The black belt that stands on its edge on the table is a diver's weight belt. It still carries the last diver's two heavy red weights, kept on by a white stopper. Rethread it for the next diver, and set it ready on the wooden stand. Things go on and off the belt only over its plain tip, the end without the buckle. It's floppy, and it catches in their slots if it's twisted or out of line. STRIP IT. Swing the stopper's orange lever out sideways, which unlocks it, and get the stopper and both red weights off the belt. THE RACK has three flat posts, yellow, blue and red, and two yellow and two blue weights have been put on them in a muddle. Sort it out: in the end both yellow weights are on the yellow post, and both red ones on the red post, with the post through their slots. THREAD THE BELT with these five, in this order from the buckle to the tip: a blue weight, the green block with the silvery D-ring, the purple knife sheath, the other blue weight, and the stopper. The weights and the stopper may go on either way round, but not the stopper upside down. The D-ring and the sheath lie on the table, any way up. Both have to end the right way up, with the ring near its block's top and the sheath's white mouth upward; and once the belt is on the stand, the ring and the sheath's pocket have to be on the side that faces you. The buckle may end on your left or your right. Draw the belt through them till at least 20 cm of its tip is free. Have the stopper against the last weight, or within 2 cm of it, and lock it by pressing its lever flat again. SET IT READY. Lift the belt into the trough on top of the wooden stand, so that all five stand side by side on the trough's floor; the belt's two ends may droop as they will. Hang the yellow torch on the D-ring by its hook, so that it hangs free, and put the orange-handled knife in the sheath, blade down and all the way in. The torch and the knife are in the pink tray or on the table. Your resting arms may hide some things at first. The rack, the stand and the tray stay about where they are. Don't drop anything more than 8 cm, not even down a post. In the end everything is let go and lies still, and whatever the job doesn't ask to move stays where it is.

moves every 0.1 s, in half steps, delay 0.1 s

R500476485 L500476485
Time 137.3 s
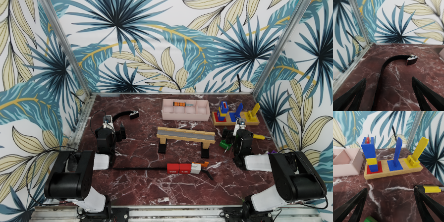C552 R594695376521537590598493481093 L430693376482532593598504517093

R500450470 L500450470
R500426456498500501460 L504426455498502501460
R503424446492500501460 L510418448494506501460
R500456445475498502478 L520452447477512502477
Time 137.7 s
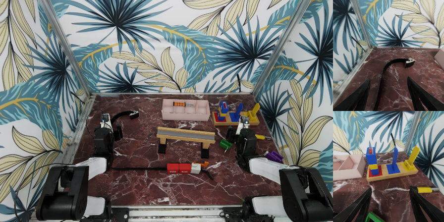C552 R594683371521534592598494480054 L430680371483528595598504517054

R499476448464496503500 L530480454461516502500
R497490449455494507500 L541492460451522504500
R497498444449492507500 L549498457448528506500
R497496438445492509500 L552496449445530504500
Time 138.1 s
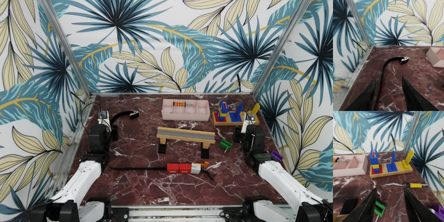C552 R593675366517546587599493484053 L435673366489541591599506509052

R499492433443492510500 L554494444445530504500
R496488427441490511500 L555490441445532504500
R496484421441490511500 L555488436446532506500
R494484417439488511500 L552488434446532506500
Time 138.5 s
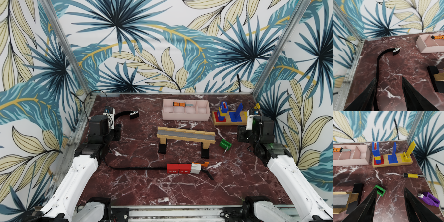C552 R594669359512565575599494489053 L442668360500560580599509493052

R493488416437488510500 L552490434445532504500
R493490414435486511500 L549492433445532504500
R492488412435486511500 L548488431445530504500
R493492420445488509500 L544488432450528505500
